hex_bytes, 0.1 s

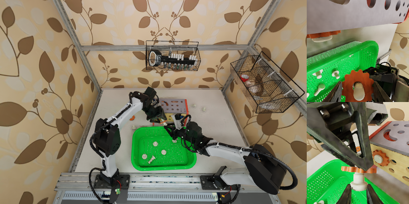R 75 713 388, -77 28 58, 64 33 69, 24. L 48 693 419, 64 76 -13, 77 -64 1, 50. Camera 875, -1 77 63, 100 1 0

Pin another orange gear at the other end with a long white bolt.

800800800800800800FEC7FC7FD8087F8804805E9B
